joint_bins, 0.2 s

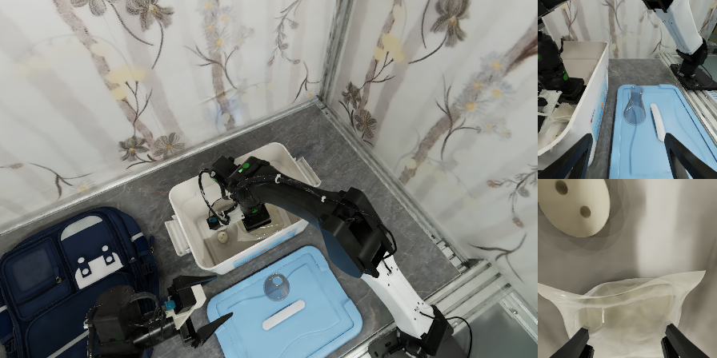R joints 23 140 119 -66 2 -63, 445 -121 24, 5 -2 -100, 100 -7 5, 63. L joints -21 91 43 12 65 33, 269 39 158, -2 -96 -27, -100 1 2, 78. Camera 145 -9 787, 44 -24 -87, -48 -88 0

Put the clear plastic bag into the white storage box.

128 128 130 126 128 128 170 128 128 128 128 128 128 207
